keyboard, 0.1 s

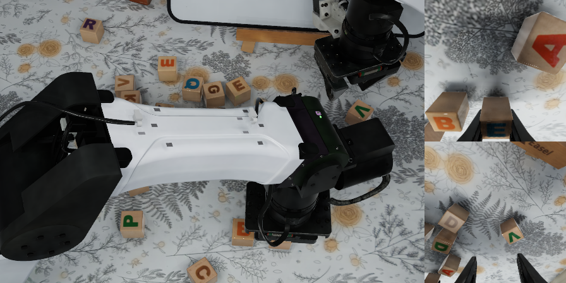R 182 637 447, 1 100 -1, 94 -1 33, 47. L 81 697 252, -1 100 -2, 100 1 -7, 29. Camera 724, -1 87 49, 100 2 0

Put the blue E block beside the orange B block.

L> x11
